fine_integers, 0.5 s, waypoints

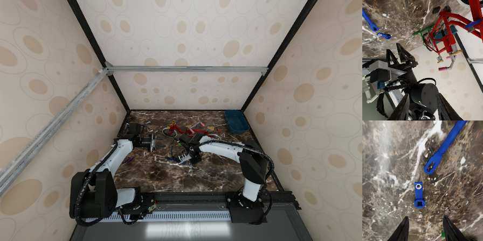R 225 -25 63, 5 -2 -100, 95 32 4, 46. L 275 157 192, 19 -89 -41, 89 -1 45, 37. Camera -55 63 793, 65 -1 -76, -1 -100 1
22459,-2514,6344,18072,25072,159,4635,27473,15712,19186,16385,11984,-5375,3656

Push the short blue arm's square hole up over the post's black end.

21974,-3780,5610,17931,24912,-556,4690,27470,15707,19190,16386,11981,-5374,3690
